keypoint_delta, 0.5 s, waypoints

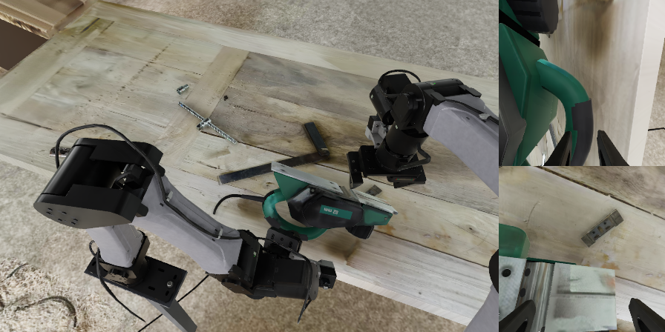R 262 568 364, 0 100 6, 100 0 -1, 92. L 92 663 274, 46 61 65, -21 78 -59, 27. Camera 705, 0 81 58, 100 0 0

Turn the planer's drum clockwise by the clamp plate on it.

R483517512495499502504500499 L497506502498498502497506497
